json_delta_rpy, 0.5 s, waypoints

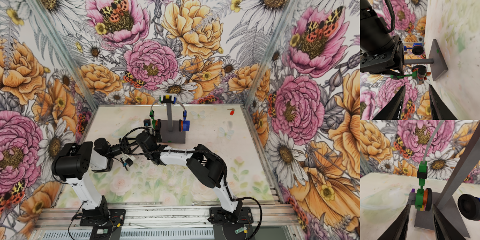R 403 89 174, 97 6 -21, 8 -99 8, 43. L 344 175 117, 43 -90 -4, 0 5 -100, 45. Camera -140 -58 887, 64 -1 -77, -1 -100 0

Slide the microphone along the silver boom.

{"right": {"position": {"x": -72.0, "y": -93.3, "z": 65.3}, "rotation": {"roll": 3.3, "pitch": 1.4, "yaw": 25.1}, "grip": 0.46}, "left": {"position": {"x": 0.2, "y": 0.0, "z": 0.0}, "rotation": {"roll": -0.1, "pitch": -0.1, "yaw": -0.1}, "grip": 0.48}}
